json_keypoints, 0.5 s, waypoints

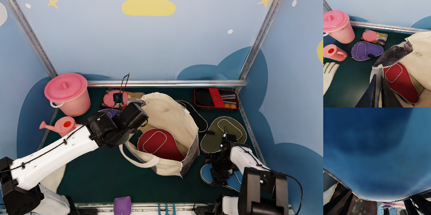R 171 -289 29, -1 29 -96, -99 -13 -3, 93. L 301 87 287, 75 10 -65, 14 -99 1, 12. Camera -120 -51 879, 63 -2 -77, -2 -100 1
{"right": {"points": [171.5, -324.2, 143.8, 226.9, -282.1, 30.9, 114.9, -296.3, 27.2]}, "left": {"points": [211.0, 75.0, 365.3, 303.7, 71.2, 287.5, 299.2, 102.7, 287.2]}}

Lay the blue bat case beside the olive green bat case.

{"right": {"points": [165.7, -324.6, 129.4, 218.6, -280.4, 15.1, 102.3, -294.4, 15.8]}, "left": {"points": [216.5, 73.6, 361.7, 306.9, 65.5, 281.9, 302.8, 93.5, 279.5]}}
